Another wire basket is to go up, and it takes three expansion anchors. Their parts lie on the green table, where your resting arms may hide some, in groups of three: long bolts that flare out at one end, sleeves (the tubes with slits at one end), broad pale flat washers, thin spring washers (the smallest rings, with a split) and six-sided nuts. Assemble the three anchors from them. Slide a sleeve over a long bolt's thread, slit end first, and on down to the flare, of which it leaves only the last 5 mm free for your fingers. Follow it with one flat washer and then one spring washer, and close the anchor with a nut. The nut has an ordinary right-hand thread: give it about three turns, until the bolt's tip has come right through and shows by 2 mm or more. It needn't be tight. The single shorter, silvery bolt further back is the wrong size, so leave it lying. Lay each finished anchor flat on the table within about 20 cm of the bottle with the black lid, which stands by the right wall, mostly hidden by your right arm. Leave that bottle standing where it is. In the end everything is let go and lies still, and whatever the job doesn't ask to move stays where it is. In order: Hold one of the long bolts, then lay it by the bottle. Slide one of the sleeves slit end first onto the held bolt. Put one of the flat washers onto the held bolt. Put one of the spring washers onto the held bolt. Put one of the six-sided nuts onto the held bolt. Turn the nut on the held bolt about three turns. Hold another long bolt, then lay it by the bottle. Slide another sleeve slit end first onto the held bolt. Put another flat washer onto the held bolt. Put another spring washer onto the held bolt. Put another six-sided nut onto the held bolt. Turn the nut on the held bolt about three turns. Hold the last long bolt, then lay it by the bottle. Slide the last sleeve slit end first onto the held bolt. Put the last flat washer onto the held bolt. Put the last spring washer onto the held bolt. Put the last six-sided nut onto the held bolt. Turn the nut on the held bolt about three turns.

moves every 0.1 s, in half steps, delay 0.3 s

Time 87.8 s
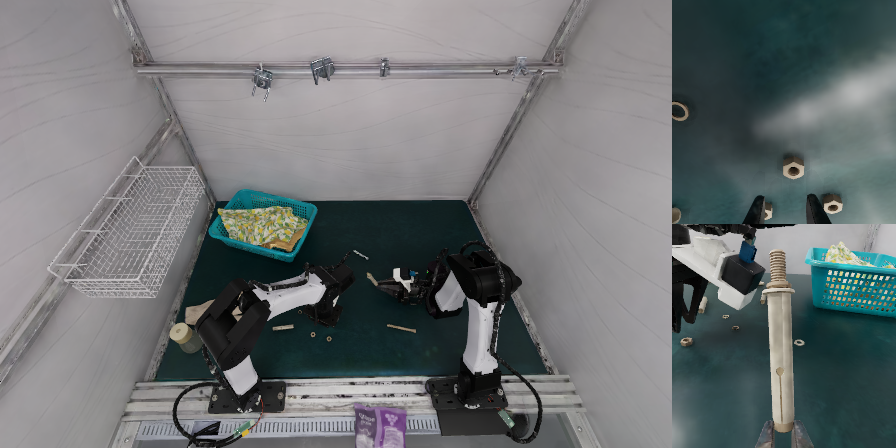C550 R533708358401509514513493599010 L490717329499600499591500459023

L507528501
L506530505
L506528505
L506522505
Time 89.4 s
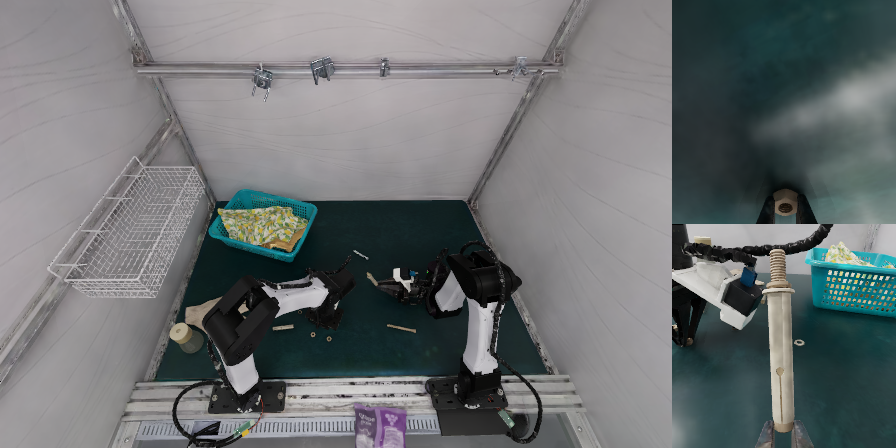C550 R533708358401509514513493599010 L491722329500600500592500460012

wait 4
L509462508499494494490
L520422517499488489490
L539386532498480480490
L555362543499472470490
L554356542497466466490
L549358535492464465490
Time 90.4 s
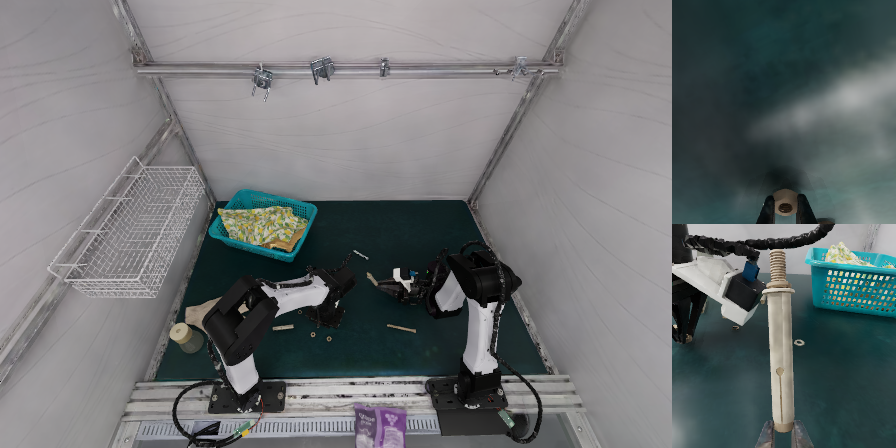C550 R533708358401509514513493599010 L494716331502600499593498463012

L549362532491464467490
L553364533490464465490
L556394539490468468490
L556428542487470471490
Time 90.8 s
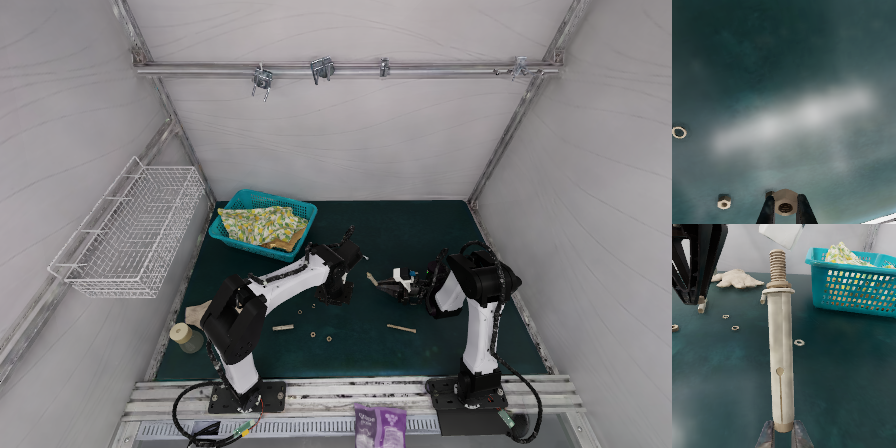C550 R533708358401509514513493599010 L503697341518598502596483479012

L551456542486472476490
L535468527490480481490
L532470527494484482490
L534470528498486480490
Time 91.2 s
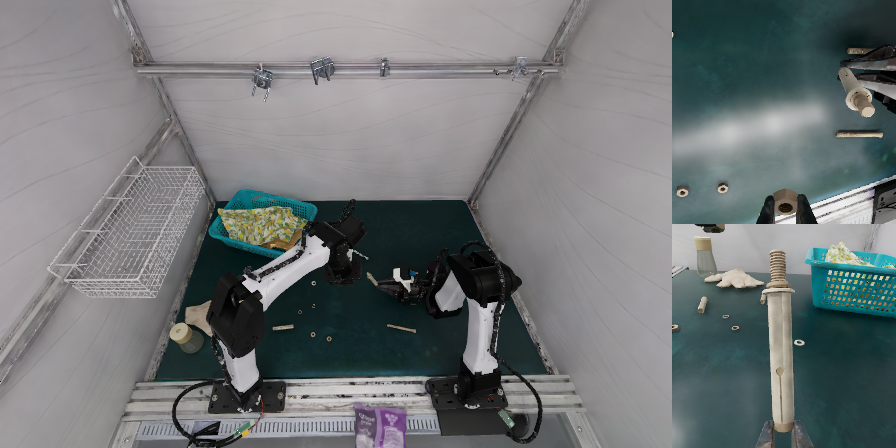C550 R533708358401509514513493599010 L512685348530595503595470495012

L539470535501488480490
L536474535502490481490
L533472532502490481490
L530468530504492483490
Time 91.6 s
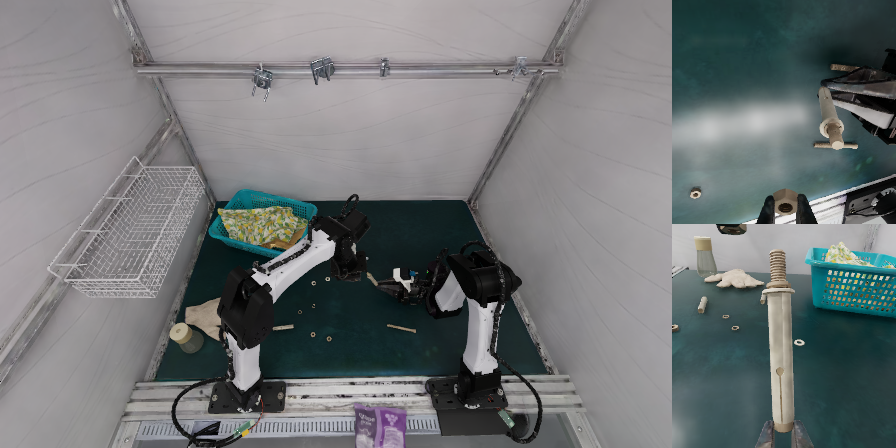C550 R533708358401509514513493599010 L517685351534594502594466503012

L525472523504494485490
L523476519504496485490
L523482513505498488490
L522486511505500488490
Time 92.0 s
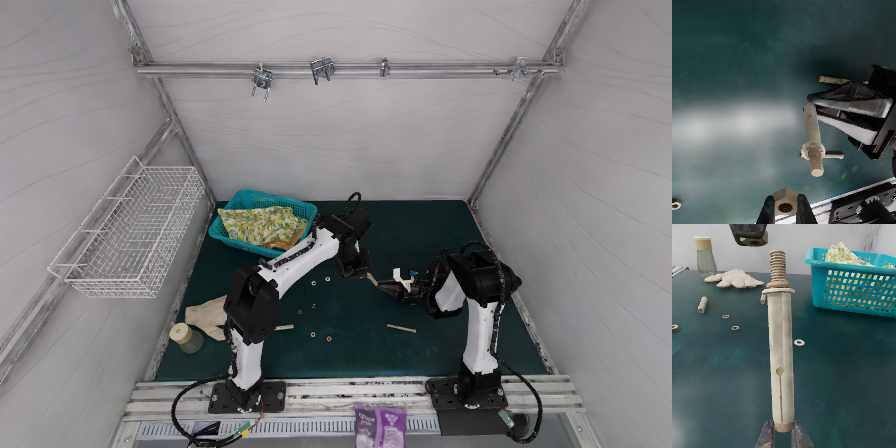C550 R533708358401509514513493599010 L520686354537593503593463507012

L519486508503500490490
L515484507503500490490
L513484506502502491490
L512484505502502491490
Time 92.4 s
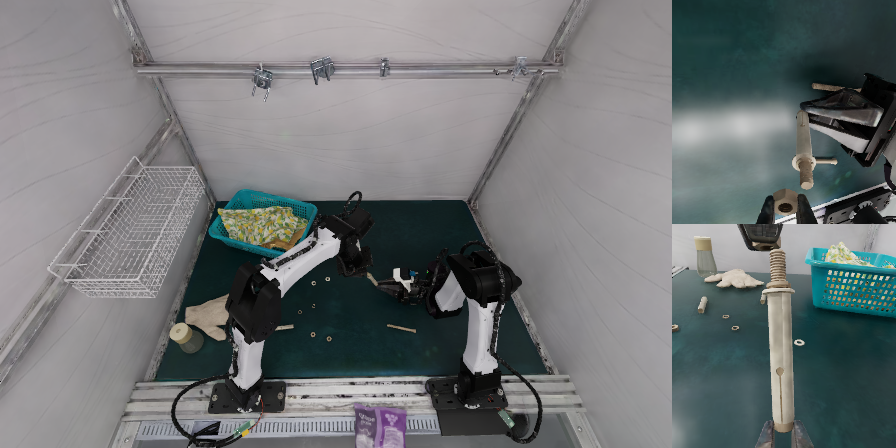C550 R533708358401509514513493599010 L521687355538592504592462508012

L510484503501502493490
L510482503502502491490
L510482503504502493490
L507484504502502494490
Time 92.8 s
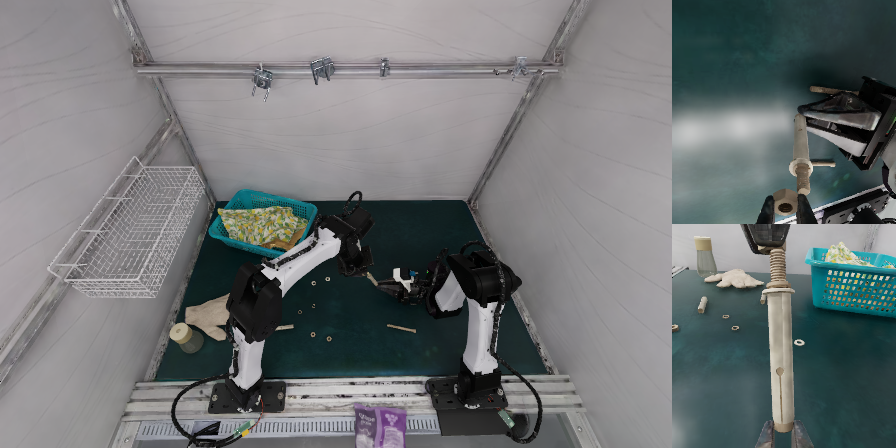C550 R533708358401509514513493599010 L521687355539592504592461508012

L505484504
L502486504
L502490501
hold
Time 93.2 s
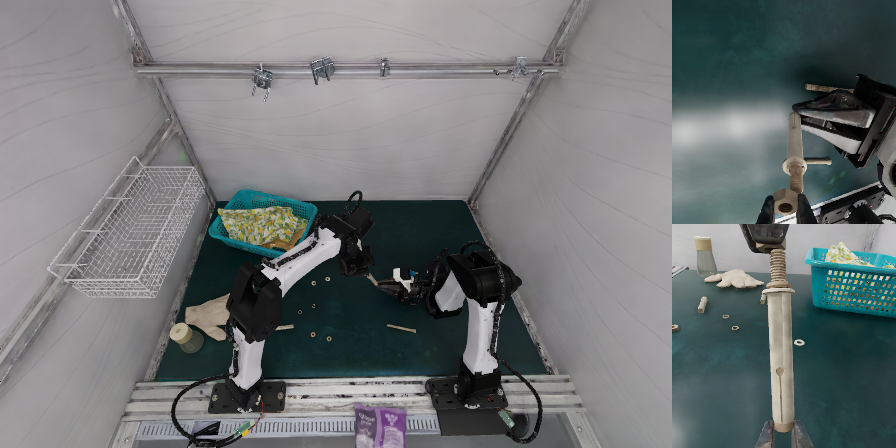C550 R533708358401509514513493599010 L523686356541591504591459508012

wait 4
L501502498
L503506500
L503508500
L503510503
L503510503
L503510503
L503510503
L503510503
L502510501
L500510500
L500512500
